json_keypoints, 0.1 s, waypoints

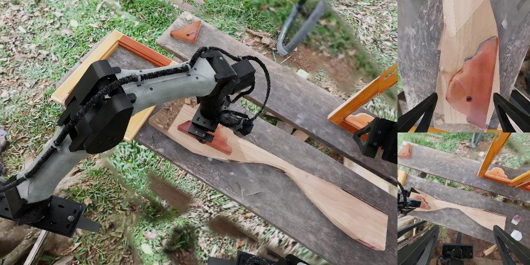R 280 -350 314, 51 2 -86, 3 -100 -1, 94. L 330 -40 59, -3 -17 -98, -98 18 0, 94. Camera -5 17 712, 43 -5 -90, 26 -95 17
{"right": {"points": [219.7, -352.1, 417.9, 278.8, -293.0, 314.7, 281.9, -406.9, 314.1]}, "left": {"points": [334.1, -19.6, 177.0, 274.2, -30.0, 59.0, 386.1, -49.9, 58.7]}}

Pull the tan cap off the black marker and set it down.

{"right": {"points": [219.6, -352.1, 417.9, 278.8, -292.9, 314.7, 281.9, -406.9, 314.1]}, "left": {"points": [335.4, -15.6, 222.6, 274.0, -23.3, 105.1, 385.9, -44.9, 103.3]}}
